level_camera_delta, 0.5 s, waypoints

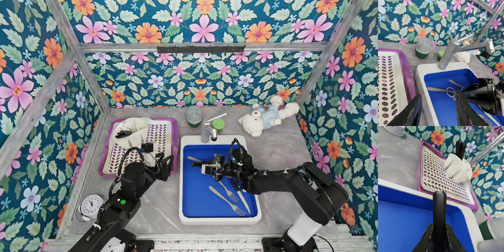R 50 777 409, -90 29 32, 10 -59 80, 16. L -90 674 391, 50 23 84, 85 -34 -41, 45. Camera 892, -1 78 63, 100 1 0

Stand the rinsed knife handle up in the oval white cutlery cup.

R492462502516493512484 L566526478511514487501
